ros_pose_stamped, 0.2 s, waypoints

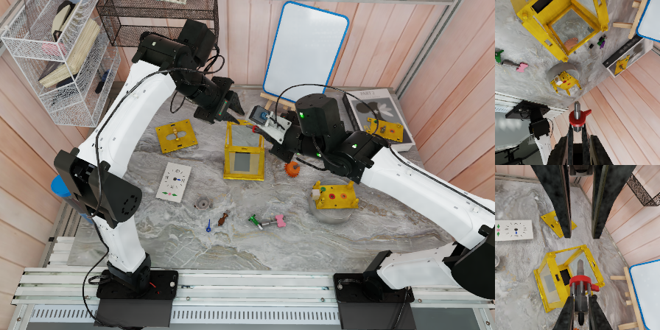R 298 -8 288, 61 61 -51, 79 -42 44, 10. L 320 57 312, 11 -62 -78, 79 -42 44, 19. Camera -151 41 839, 54 -2 -84, 1 -100 2
right_pose: {position: {x: 0.2980, y: -0.0080, z: 0.2882}, orientation: {x: -0.684, y: -0.534, z: -0.493, w: 0.064}}
right_gripper: {position: 0.0104}
left_pose: {position: {x: 0.3200, y: 0.0566, z: 0.3125}, orientation: {x: 0.835, y: 0.436, z: -0.103, w: 0.319}}
left_gripper: {position: 0.0193}

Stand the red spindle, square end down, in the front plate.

right_pose: {position: {x: 0.2980, y: -0.0089, z: 0.2894}, orientation: {x: -0.684, y: -0.535, z: -0.493, w: 0.064}}
right_gripper: {position: 0.0000}
left_pose: {position: {x: 0.3204, y: 0.0564, z: 0.3124}, orientation: {x: 0.835, y: 0.436, z: -0.102, w: 0.319}}
left_gripper: {position: 0.0204}
